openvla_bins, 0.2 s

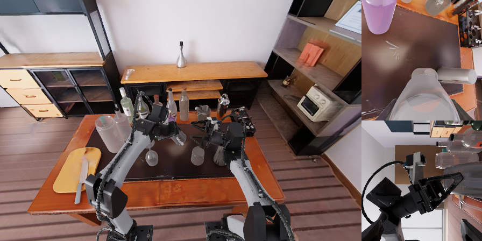R 55 47 677, -92 -27 27, 0 69 72, 93. L -35 60 768, 43 15 89, 87 -35 -35, 61. Camera 872, 0 -70 -72

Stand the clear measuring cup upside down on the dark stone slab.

128 128 128 128 128 128 255 129 139 139 128 120 137 56
